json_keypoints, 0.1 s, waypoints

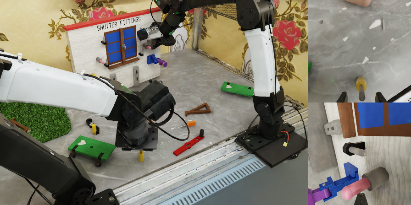R 489 -157 170, 52 25 -82, 84 3 54, 0. L 99 95 70, 44 -27 -86, -52 -85 0, 34. Camera -355 291 545, 73 -39 -56, -47 -88 0
{"right": {"points": [427.2, -186.5, 267.9, 480.7, -156.9, 164.2, 497.6, -156.3, 175.0]}, "left": {"points": [46.2, 127.4, 173.2, 84.8, 72.3, 70.3, 112.5, 118.1, 70.1]}}

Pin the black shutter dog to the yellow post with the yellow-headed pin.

{"right": {"points": [426.2, -186.4, 266.9, 480.5, -156.7, 163.6, 497.3, -156.1, 174.5]}, "left": {"points": [53.5, 124.2, 155.0, 88.3, 69.6, 50.5, 117.2, 114.4, 50.3]}}
